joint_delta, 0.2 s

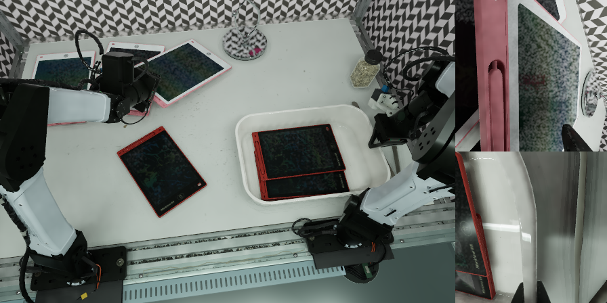R joints -39 90 57 -63 -11 -39, 198 -420 62, 2 22 -97, -1 -97 -22, 7. L joints -20 110 56 16 2 -70, 463 131 58, 72 -30 -63, 44 -51 74, 49. Camera -109 -5 704, 46 -6 -89, -13 -99 0

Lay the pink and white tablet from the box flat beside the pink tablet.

R498509483487514499493 L515470457432487532501
